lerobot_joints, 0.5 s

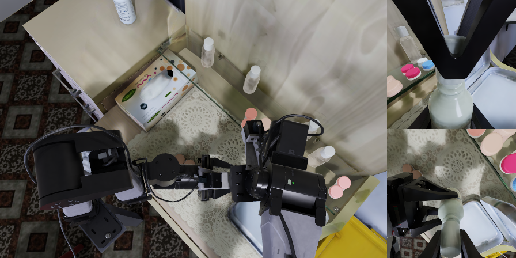R joints 33 104 97 -71 -8 -16, 308 -1 166, 8 24 -97, 77 -64 -9, 23. L joints -28 105 14 84 15 13, 311 17 98, 71 -69 -12, -70 -69 -21, 43. Camera 158 -1 798, 22 24 -95, 71 -70 -1
{"right_j1.pos": 32.6, "right_j2.pos": 103.8, "right_j3.pos": 96.9, "right_j4.pos": -71.1, "right_j5.pos": -8.2, "right_j6.pos": -16.4, "right_grip.pos": 25, "left_j1.pos": -28.3, "left_j2.pos": 104.5, "left_j3.pos": 13.6, "left_j4.pos": 84.3, "left_j5.pos": 15.5, "left_j6.pos": 13.4, "left_grip.pos": 46}

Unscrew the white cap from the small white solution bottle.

{"right_j1.pos": 32.8, "right_j2.pos": 104.1, "right_j3.pos": 97.1, "right_j4.pos": -71.6, "right_j5.pos": -7.6, "right_j6.pos": -15.5, "right_grip.pos": 10, "left_j1.pos": -28.0, "left_j2.pos": 104.6, "left_j3.pos": 13.7, "left_j4.pos": 85.6, "left_j5.pos": 16.1, "left_j6.pos": 13.7, "left_grip.pos": 33}
